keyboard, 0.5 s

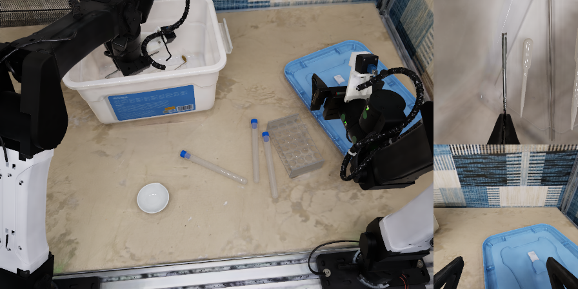R 256 588 513, -13 12 98, 99 3 13, 94. L -212 639 598, -21 91 36, 50 42 -76, 3. Camera 714, 0 86 51, 100 0 0

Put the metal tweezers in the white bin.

L> a2 f16 w3 x3
